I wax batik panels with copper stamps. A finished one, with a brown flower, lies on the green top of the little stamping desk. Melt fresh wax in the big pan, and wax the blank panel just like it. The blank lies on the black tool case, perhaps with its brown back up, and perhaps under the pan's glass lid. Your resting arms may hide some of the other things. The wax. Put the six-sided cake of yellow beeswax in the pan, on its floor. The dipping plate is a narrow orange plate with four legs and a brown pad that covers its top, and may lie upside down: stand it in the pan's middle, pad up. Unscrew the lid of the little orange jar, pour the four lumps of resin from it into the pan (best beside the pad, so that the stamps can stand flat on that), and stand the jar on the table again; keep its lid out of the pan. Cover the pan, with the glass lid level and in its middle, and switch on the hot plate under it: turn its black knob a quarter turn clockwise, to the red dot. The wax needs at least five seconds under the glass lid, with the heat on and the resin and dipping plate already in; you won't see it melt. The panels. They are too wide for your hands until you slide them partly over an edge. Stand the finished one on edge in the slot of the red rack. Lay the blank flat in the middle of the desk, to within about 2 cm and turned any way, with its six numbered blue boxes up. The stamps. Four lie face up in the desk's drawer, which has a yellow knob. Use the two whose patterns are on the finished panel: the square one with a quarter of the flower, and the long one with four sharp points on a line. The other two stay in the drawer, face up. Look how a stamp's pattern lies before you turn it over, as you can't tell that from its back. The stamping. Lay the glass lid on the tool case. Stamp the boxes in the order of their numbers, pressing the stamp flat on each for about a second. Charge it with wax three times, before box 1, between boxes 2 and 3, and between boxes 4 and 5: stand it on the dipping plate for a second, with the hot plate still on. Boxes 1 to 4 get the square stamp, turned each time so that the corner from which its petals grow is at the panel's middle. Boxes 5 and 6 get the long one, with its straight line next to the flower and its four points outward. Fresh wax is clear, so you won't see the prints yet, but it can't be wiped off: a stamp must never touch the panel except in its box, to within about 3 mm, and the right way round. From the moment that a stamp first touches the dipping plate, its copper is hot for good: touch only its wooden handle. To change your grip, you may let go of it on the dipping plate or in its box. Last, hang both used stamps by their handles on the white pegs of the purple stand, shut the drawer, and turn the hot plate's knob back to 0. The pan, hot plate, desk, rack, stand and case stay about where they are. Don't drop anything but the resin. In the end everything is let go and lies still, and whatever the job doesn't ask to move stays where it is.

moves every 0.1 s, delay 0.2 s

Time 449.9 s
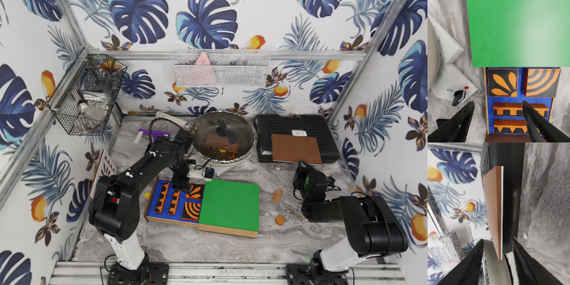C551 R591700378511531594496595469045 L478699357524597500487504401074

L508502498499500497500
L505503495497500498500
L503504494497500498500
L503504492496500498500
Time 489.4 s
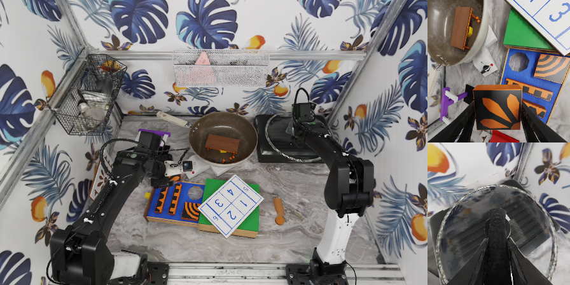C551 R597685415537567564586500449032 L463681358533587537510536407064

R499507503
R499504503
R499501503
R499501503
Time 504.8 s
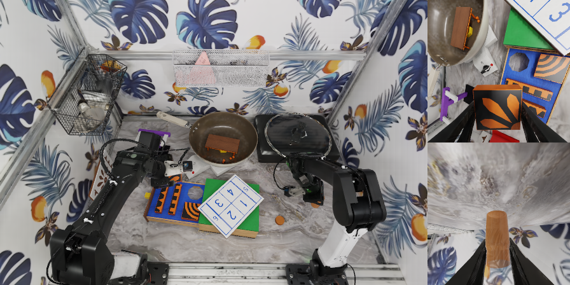C551 R608711343561577483527500596033 L463681358533587537510536407064

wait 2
R500502500499500500490
R500504500
R500507498497500500490
R500510497495500500490
R500509498495500500490
R500508498496500500490
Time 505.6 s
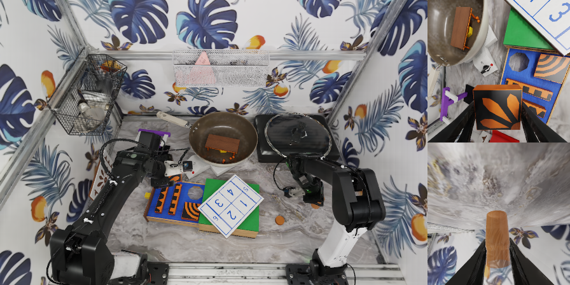C551 R608712342562577481527501596033 L463681358533587537510536407064

R500504500
R500502500
R500502500499500500535
R500502500499500500535
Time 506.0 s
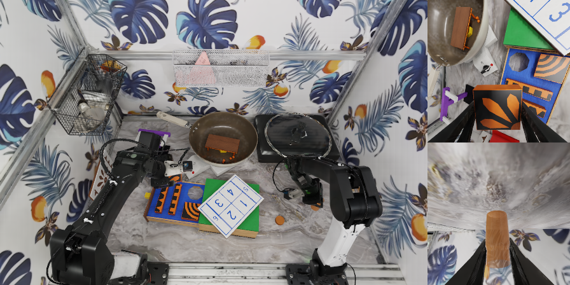C551 R608714342562576479527504596033 L463681358533587537510536407064

R500502500499500500530
hold
hold
hold
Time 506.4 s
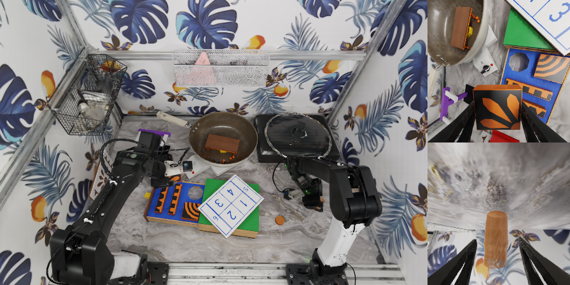C551 R608714342562575479527505596067 L463681358533587537510536407064

hold
R498495498499501501500
R496490496497501500500
R493483497
R490478501
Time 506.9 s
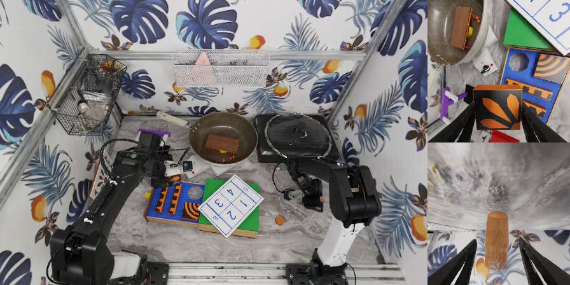C551 R608714341562575477527506596067 L463681358533587537510536407064

R487474501
R486471499500503501500
R488476500501503501500
R491482501503503502500
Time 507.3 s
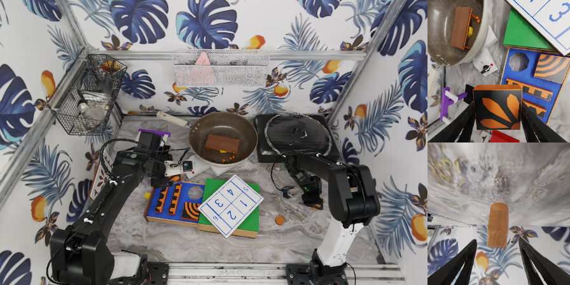C551 R606709342563574476526509596067 L463681358533587537510536407064

R493488502504502502500
R493490504505502503500
R493491505505502503500
R494492504505502503500
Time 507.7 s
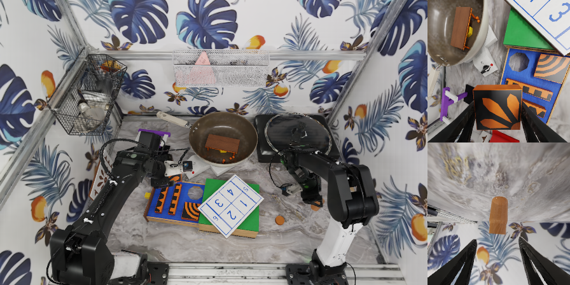C551 R604705343564573476526509596067 L463681358533587537510536407064

R495494501504502502500
R495494501504502502500
R495495501504502502500
R495495501504502502500
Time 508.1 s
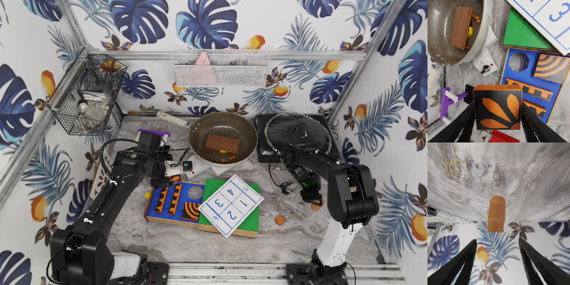C551 R604704344564574477526508596067 L463681358533587537510536407064

R496495501504502502500
R497495501503501502500
R498497501
hold
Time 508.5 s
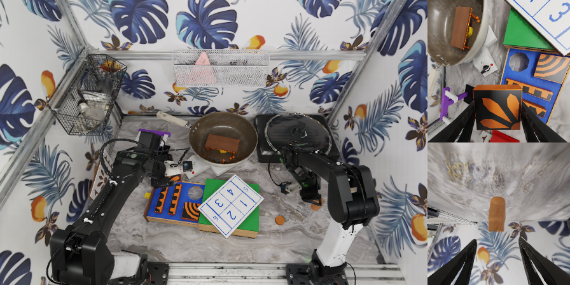C551 R603704344563575477527507596067 L463681358533587537510536407064

hold
hold
hold
R492498497503506504500 L508492504507501495490
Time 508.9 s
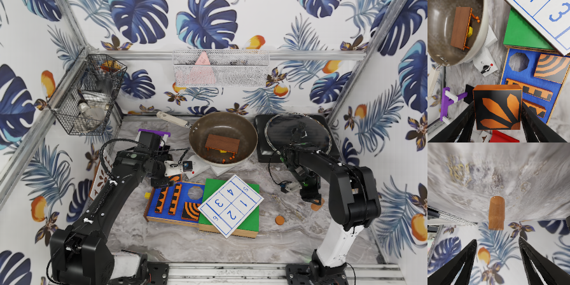C551 R603703344562576478527506596067 L463681358533587537510536407064

R484496495505511508500 L516484508513503490490
R476490497509515512500 L523477505519505486490
R471485500512517514500 L528471503522506484490
R469482502513519516500 L530469501523507483490
R469482502513520517500 L531468501524507482490
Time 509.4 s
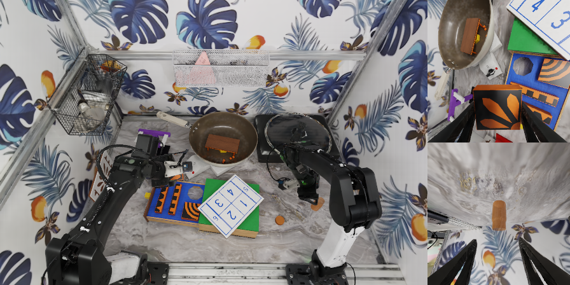C551 R598701344554581478535502593067 L465678358540580545511545411064

R469483502512520517505 L531467501524507481490
R469484502511520517505 L530466501525507481490
R468483504510520518500 L531462501526508481490
R468483505510520519500 L530460501526508480490
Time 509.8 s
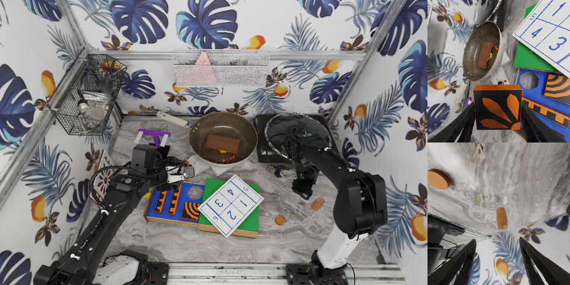C551 R590695346537591483552495585071 L472672356553562557513561422064

R468482507509521520500 L529458501527507480490
R467481507509521521500 L528457500527507480490
R467480509508521521500 L527455498528507480490
R467480510507521522500 L526453497529506480490
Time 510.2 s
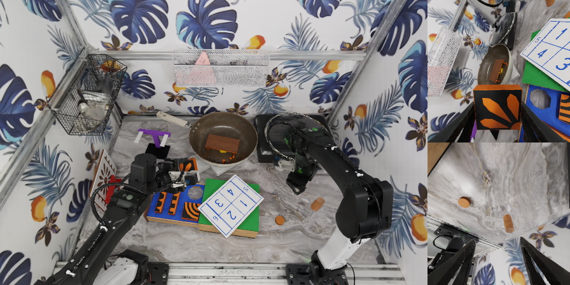C551 R581689348518598488567497574072 L480666354566540564519574435064

R468479511506521523505 L525451495530506479490
R467478512505521523505 L523450494530506479490
R467477512504520524500 L521449494530505478490
R467475513503520525500 L519450494530505478490
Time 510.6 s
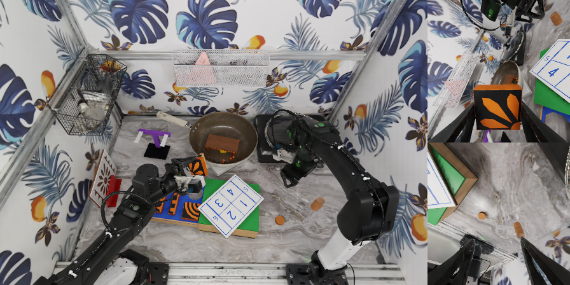C551 R572682350497600493580507560075 L488659352575515564526583450064

R468474513501520526500 L516468494520504484490
R467473514500520526500 L511485494511503489490
R466472514498519526500 L505488495507501492490
R466473514496518526500 L501491498504499494490
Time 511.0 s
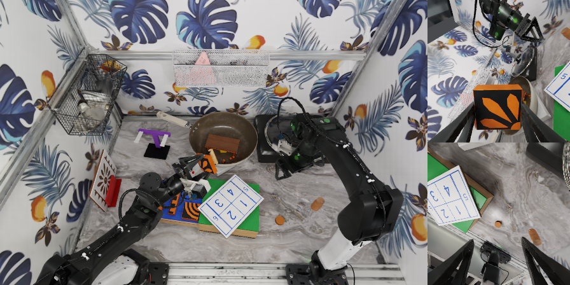C551 R563675352475597497586523545076 L495653351580492559535587464064

R465474515494517527505 L499491500503499495490
R465476515491516527505 L499492500502498496490
R464477516489514527505 L499494500502499496490
R464478517487513527500 L499494500502499497490
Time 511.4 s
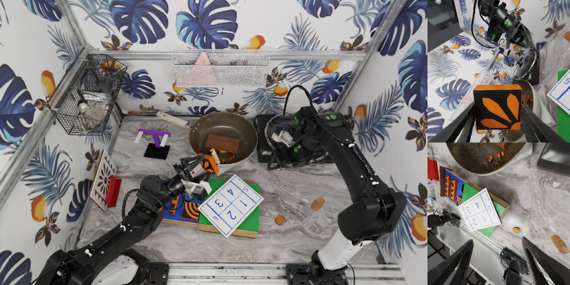C551 R554666354454589501585544530079 L496652350581488557537587467064

R463478516485512526500 L499496500501499497490
R462477514484511526500 L499498501
R461476513483509525500
R460476512482507525500
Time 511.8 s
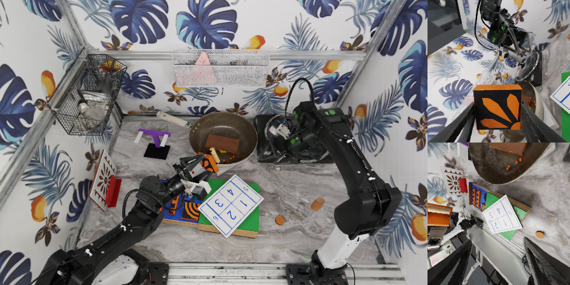C551 R544659357435576498575565512083 L496651350580485558539586468064

R458476511481505524500
R459477510479504523500
R458478510478503522505
R458478509477502521505
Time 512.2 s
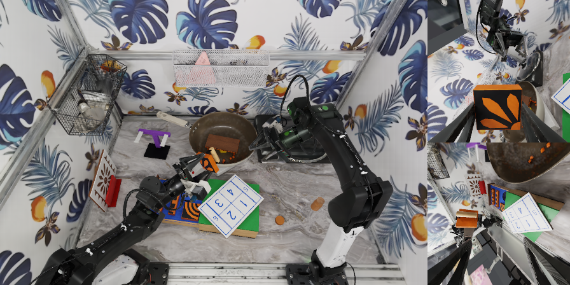C551 R534652358420560491561579494083 L496650350580484558540586468064

R457482510481501519500
R458486512485501517500
R469490514491501513500
R472497515496501510500
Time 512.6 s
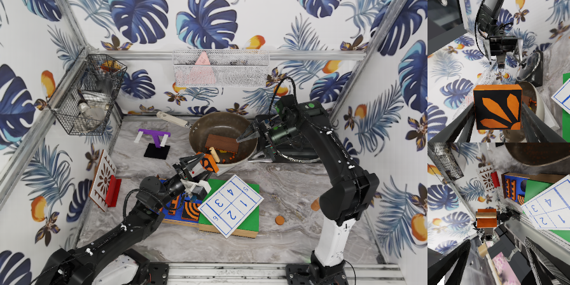C551 R522647358412544482547584474087 L496650350580484558540586468064

R475505515499501507500
R475509514501501505500
R477506513504501505500
R484501513506501505500
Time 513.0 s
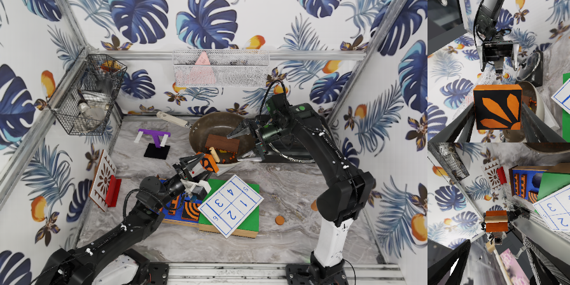C551 R514646359409537480542584467087 L496650350580484558540586468064

R490499509506500505500
R493498504505499504500
R494500500504499503500
R494500498504498503500
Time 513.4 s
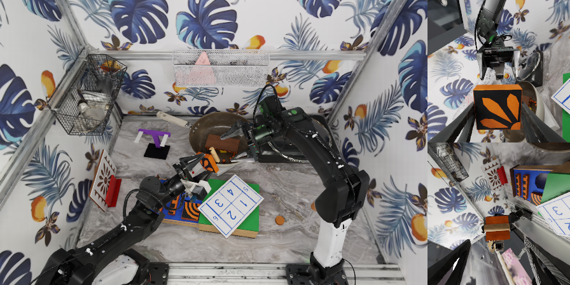C551 R510648360409536479541584465087 L496650350580484558540586468064

R494500497504498503500
R495498498505498504500
R496497500505499504500
R497496502506499504500
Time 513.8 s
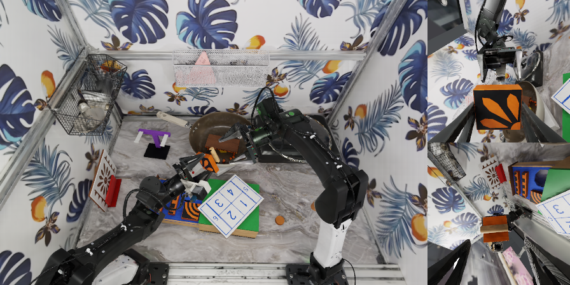C551 R509650358410536477542583464087 L496650350580484558540586468064

R497494504506499504500
R498494504506499504500
R498494504506499504500
R498494504506499504500
R497495504506499504500
R498495503505499504500
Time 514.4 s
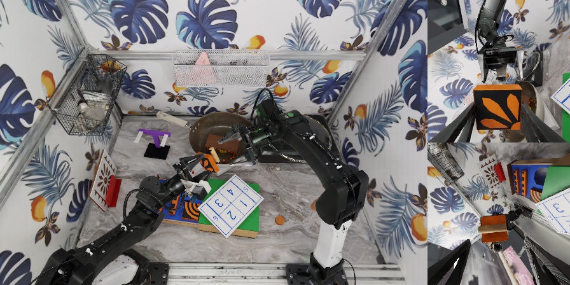C551 R508650358410536477543583463087 L496651350580484558540586468064

R499496502504499503500
R499497500502499502500
hold
hold
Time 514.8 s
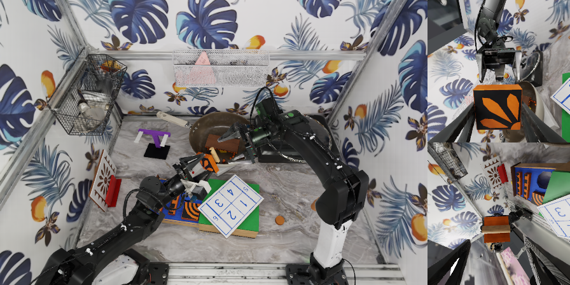C551 R508649359409535478541585467087 L496651350580485558540586468064

hold
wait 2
R497501501501501500500
R493501503502502500500
R488503501
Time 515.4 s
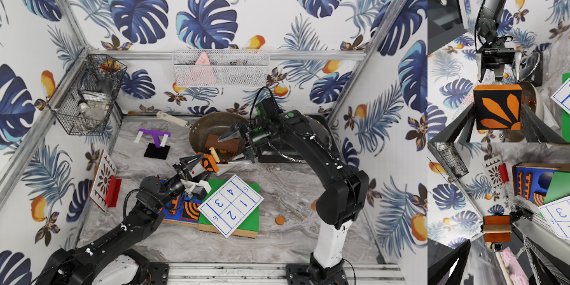C551 R508649359409534478540586468087 L496651350580485558540586468064

R485504501
R484506500
R485507502500503499500
R490506504500504498500
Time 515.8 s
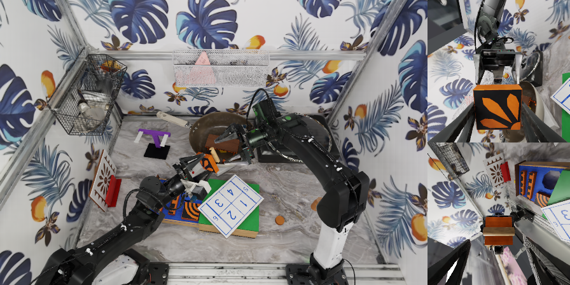C551 R504649357408533477539587470087 L496651350580485558540586468064

R491505505500504498500
R492504506501505498500
R491505504501504498500
R493505504500504497500
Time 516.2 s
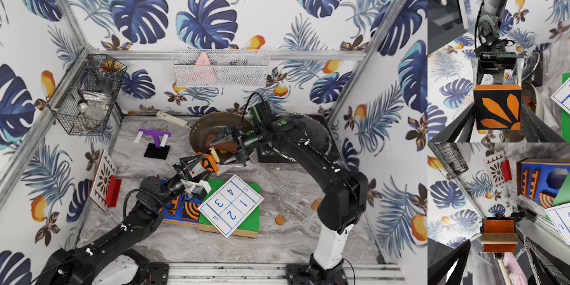C551 R501650356408532477538587470087 L496651350580485558540586468064

R494505503500503497500
R496507501499503497500
R497507501499502497500
R498506502499503497500
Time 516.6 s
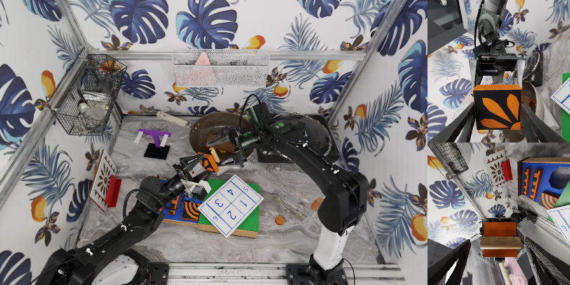C551 R499650355408532477538588470087 L496651350580485558540586468064

R499504504500503497500
R499504505500503497500
R500504505500503497500
R500504505500503497500
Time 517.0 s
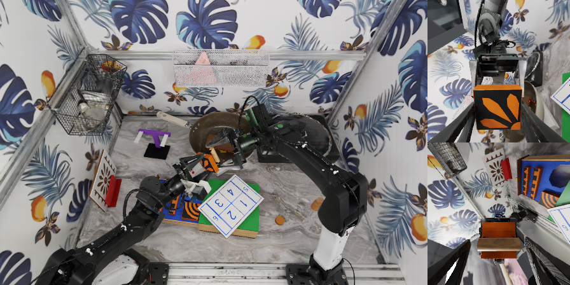C551 R498651355408532476538587469087 L496651350580485558540586468064

R500504504500503497500
R499503503500502498460
R499501502500501499460
R499500501500500500460
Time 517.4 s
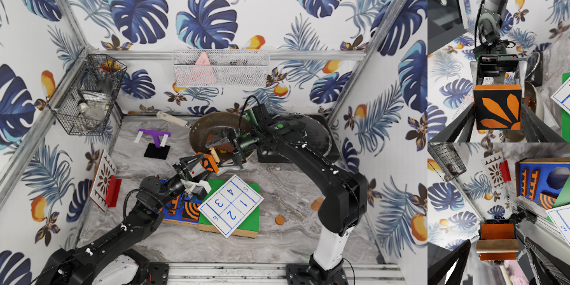C551 R498652355408534478539586468078 L496651350580485558540586468064

R500500501500500500460
R500500501500500500460
R500500501500500500460
hold
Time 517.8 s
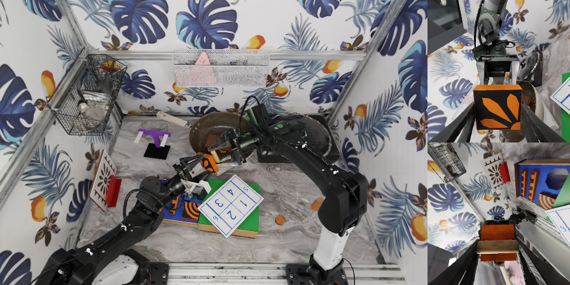C551 R498652355408534479540586468056 L496651350580485558540586468064

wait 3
L500499500500500500525
L500499500500500500525
R503499499499500500490 L496503493499501501522
R507498497498498500490 L491508487498503502500
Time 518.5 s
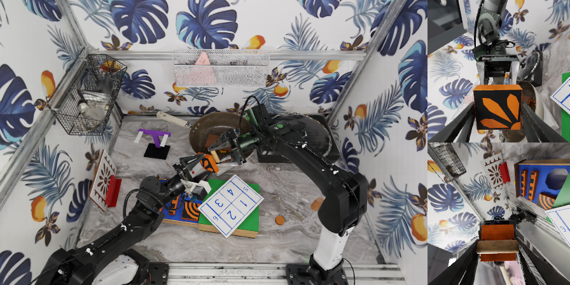C551 R498652356409535479540586468056 L496651350580485558540586468076

R511497498 L483511480497503502500
R514495499 L476515478495503502500
R514505511504501496490 L475517487488498501500
R514516521509504490490 L476519497481493499500
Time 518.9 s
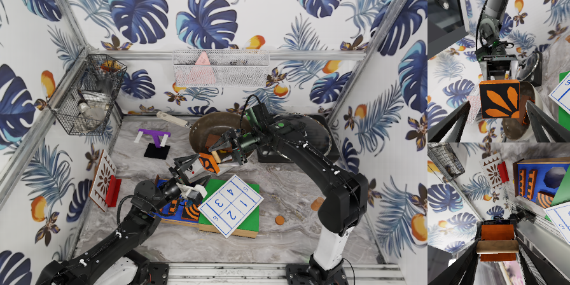C551 R499651355409536479541585468056 L492650346580483557540587470087

R513523531514506485490 L477522506474489497500
R515530536516507481490 L474526512471486496500
R516532540517508480490 L470525514470483495500
R517531542517508479490 L468520513471481494500
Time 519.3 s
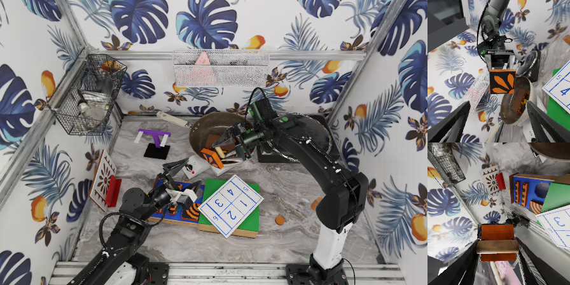C551 R503652361412545487547585475056 L484652343577488563543583464087

R517529543518507479490 L470514511473481493500
R518527544518507479490 L470511510474482493500
R519526545519508479490 L471511510474482493500
R519525545519508478490 L470511509474482493500
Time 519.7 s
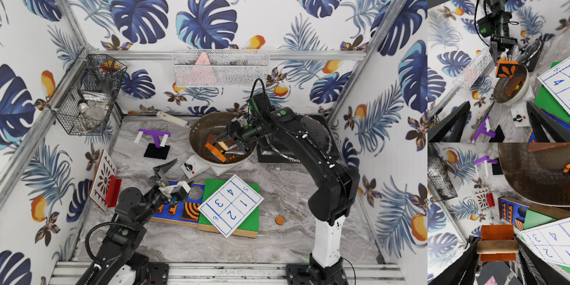C551 R506658373422562503561578485056 L476655346565500576553571454087

R519523546519508478490 L472510507474483493500
R518522547519508478490 L472509506475483492500
R518522545519508478490 L472510505475483492500
R518522544519509478490 L473513505474483493500
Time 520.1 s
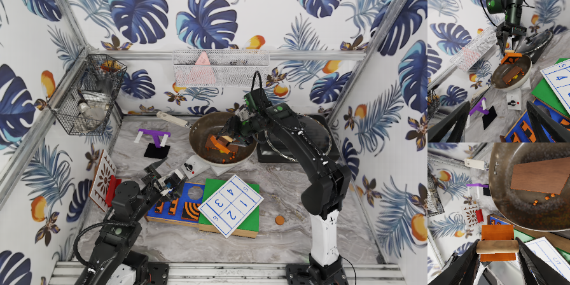C551 R510662385436574522575566494056 L468656349553514584565557450087

R516520543519509478490 L473513504474483493500
R512517543520509478490 L474511503474483493500
R510515542521509478490 L473511502475483492500
R511515541521509478490 L474510501475484492500
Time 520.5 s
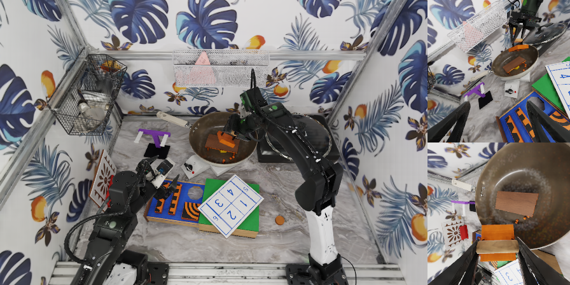C551 R516668396456581539587550496056 L461658352540530586576542450087

R511515538521510478490 L474511500475484492500
R511516537521511478490 L475510500476484493500
R510520532519512477490 L476509498476484493500
R509525528518513477490 L476509497476484493500
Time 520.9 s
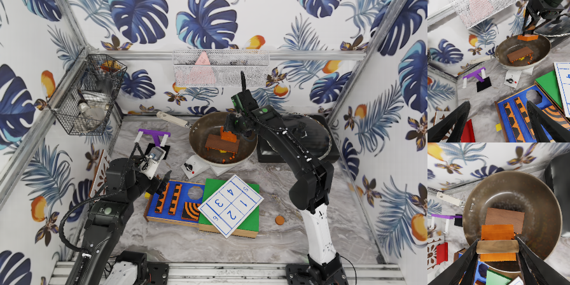C551 R518671405475579556595532496056 L453659354529547583585527455087

R505533520513511479490 L475508497476483493500
R503536513508508483490 L476508496477484493500
R503528510505505488490 L483508494482488494500
R504525508502503492490 L486506492484489495500
